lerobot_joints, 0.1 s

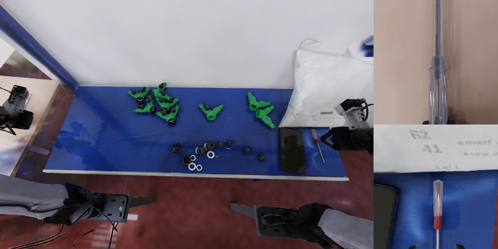R joints -37 84 51 -41 -12 -37, 259 -453 60, 33 2 -94, 4 -100 0, 32. L joints 49 102 58 -3 -8 52, 274 677 63, 32 61 -73, 12 -79 -60, 14. Camera 58 -4 548, 42 6 -90, 7 -100 -4
{"right_j1.pos": -36.9, "right_j2.pos": 83.7, "right_j3.pos": 50.8, "right_j4.pos": -41.2, "right_j5.pos": -11.6, "right_j6.pos": -37.3, "right_grip.pos": 34, "left_j1.pos": 49.4, "left_j2.pos": 102.0, "left_j3.pos": 58.1, "left_j4.pos": -2.7, "left_j5.pos": -8.0, "left_j6.pos": 52.1, "left_grip.pos": 15}

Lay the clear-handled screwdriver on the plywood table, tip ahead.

{"right_j1.pos": -37.1, "right_j2.pos": 84.0, "right_j3.pos": 51.2, "right_j4.pos": -41.8, "right_j5.pos": -11.5, "right_j6.pos": -36.9, "right_grip.pos": 34, "left_j1.pos": 49.5, "left_j2.pos": 102.4, "left_j3.pos": 58.4, "left_j4.pos": -2.5, "left_j5.pos": -7.9, "left_j6.pos": 52.5, "left_grip.pos": 9}
